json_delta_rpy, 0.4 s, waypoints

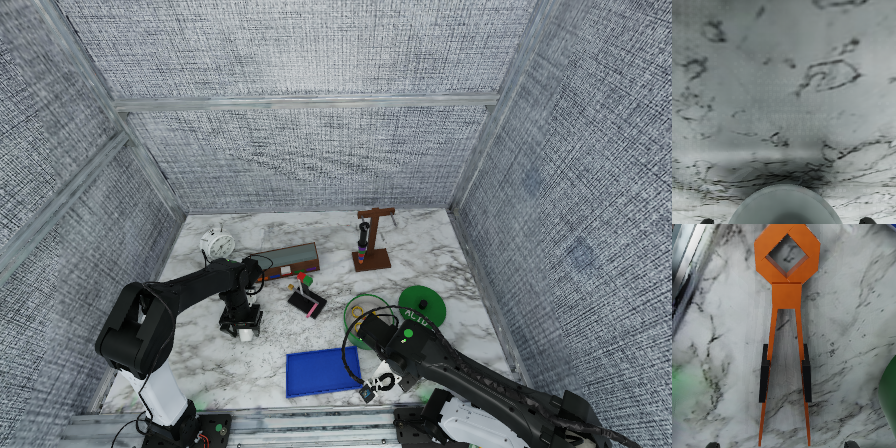R 113 -222 82, 10 -14 -99, 83 56 1, 55. L 232 204 23, -30 0 -95, -2 -100 0, 64. Camera -61 -66 846, 66 -1 -76, -3 -100 -1

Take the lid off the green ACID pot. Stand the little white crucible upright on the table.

{"right": {"position": {"x": 10.2, "y": 6.4, "z": -20.5}, "rotation": {"roll": 1.5, "pitch": -1.8, "yaw": 0.6}, "grip": 0.60}, "left": {"position": {"x": -0.2, "y": 0.1, "z": -0.6}, "rotation": {"roll": 0.0, "pitch": 0.1, "yaw": 0.0}, "grip": 0.32}}
